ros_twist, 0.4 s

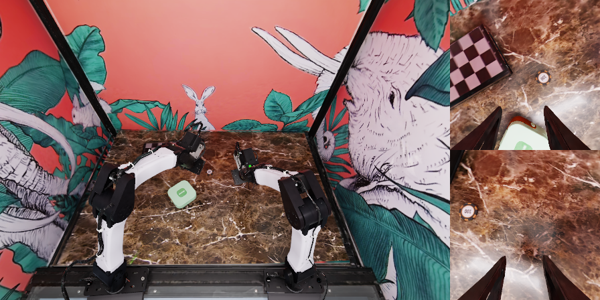R 421 -138 44, 49 18 -85, 34 -94 -1, 55. L 442 71 90, 43 -13 -89, -42 -90 -7, 61. Camera -105 -49 869, 64 -2 -77, -1 -100 2

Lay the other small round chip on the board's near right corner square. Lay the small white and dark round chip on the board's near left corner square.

right_twist: {linear: {x: -0.046, y: -0.228, z: 0.008}, angular: {x: 0.03, y: -0.25, z: -0.44}}
right_gripper: {position: 0.060}
left_twist: {linear: {x: 0.038, y: -0.064, z: -0.050}, angular: {x: -0.09, y: 0.01, z: -0.12}}
left_gripper: {position: 0.061}
